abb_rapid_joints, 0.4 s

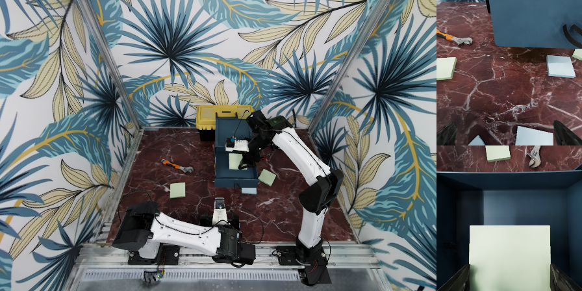R joints 29 110 119 -83 -23 -57, 324 -48 234, 0 46 -89, 100 -1 0, 74. L joints -95 93 66 -74 -57 -104, 120 42 157, 84 1 -54, 2 -100 2, 93. Camera -131 63 877, 64 -2 -77, 0 -100 2
T_ROB_R: MoveAbsJ [29.1,110.4,119.0,-83.0,-22.7,-57.3], vmax, fine, tool0;
T_ROB_R: g_MoveTo 74.3;
T_ROB_L: MoveAbsJ [-95.4,92.9,65.6,-73.7,-57.5,-104.0], vmax, fine, tool0;
T_ROB_L: g_MoveTo 92.8;

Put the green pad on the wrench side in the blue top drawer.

T_ROB_R: MoveAbsJ [29.5,107.7,102.6,-69.8,-22.7,-56.5], vmax, fine, tool0;
T_ROB_R: g_MoveTo 55.6;
T_ROB_L: MoveAbsJ [-70.6,63.8,41.2,-48.9,-37.4,-59.6], vmax, fine, tool0;
T_ROB_L: g_MoveTo 93.6;
